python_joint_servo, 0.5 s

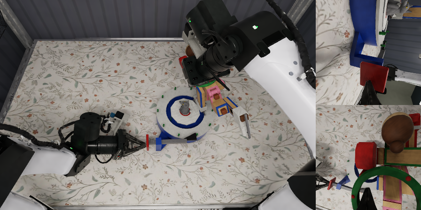R joints 32 101 112 -77 5 11, 345 -107 261, 40 14 -91, 34 -94 0, 0. L joints -28 96 20 43 51 -63, 218 41 60, 10 -94 -34, 4 -34 94, 0. Camera 3 4 709, 49 -2 -87, -1 -100 2
right.servo_j([0.563, 1.765, 1.955, -1.340, 0.091, 0.191])
right.gripper.move(0.000)
left.servo_j([-0.483, 1.678, 0.353, 0.746, 0.899, -1.108])
left.gripper.move(0.000)

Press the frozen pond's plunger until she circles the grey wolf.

left.servo_j([-0.298, 1.607, 0.318, 0.597, 1.003, -0.950])
